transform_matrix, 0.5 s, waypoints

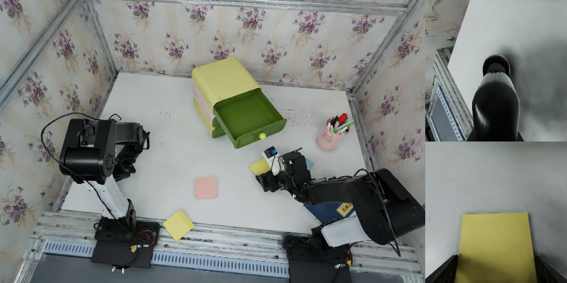R 262 -151 14, 56 41 -71, 59 -81 -1, 77. L 163 413 34, -33 58 -75, 55 -53 -65, 24. Camera -196 28 875, 56 3 -83, 9 -100 2
right matrix: 0.580 0.588 0.563 0.262 0.417 -0.809 0.415 -0.151 0.700 -0.006 -0.715 0.014; gripper: 0.077
left matrix: 0.770 0.546 -0.330 0.163 0.623 -0.530 0.576 0.413 0.139 -0.649 -0.748 0.034; gripper: 0.024

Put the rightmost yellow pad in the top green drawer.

right matrix: 0.588 0.584 0.560 0.252 0.417 -0.812 0.409 -0.158 0.693 -0.007 -0.720 0.058; gripper: 0.036
left matrix: 0.799 0.392 -0.456 0.157 0.595 -0.404 0.695 0.414 0.088 -0.827 -0.556 0.030; gripper: 0.000
